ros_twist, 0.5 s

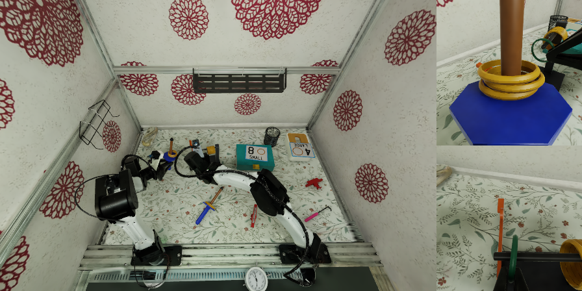R 433 156 129, 86 20 -47, 23 -97 0, 4. L 398 299 116, 69 -69 -24, -71 -71 -1, 19. Camera -127 54 885, 64 -1 -77, -1 -100 0

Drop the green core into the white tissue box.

right_twist: {linear: {x: -0.008, y: 0.038, z: 0.009}, angular: {x: 0.00, y: 0.00, z: -0.01}}
right_gripper: {position: 0.000}
left_twist: {linear: {x: 0.000, y: 0.000, z: 0.000}, angular: {x: 0.00, y: 0.00, z: 0.00}}
left_gripper: {position: 0.000}
